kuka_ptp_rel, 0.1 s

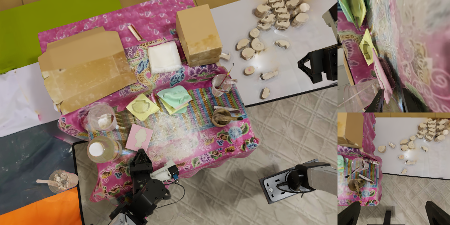R joints -12 78 99 -83 -6 -11, 283 -364 311, 47 0 -88, 0 -100 0, 92. L joints -60 97 12 47 -41 65, 240 122 21, 86 -19 -47, -45 14 -88, 27. Camera 144 60 843, 24 -8 -97, -32 -95 0

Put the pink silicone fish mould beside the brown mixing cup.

L: PTP_REL {A1 -0.06, A2 0.10, A3 -0.04, A4 0.20, A5 -0.01, A6 0.08}
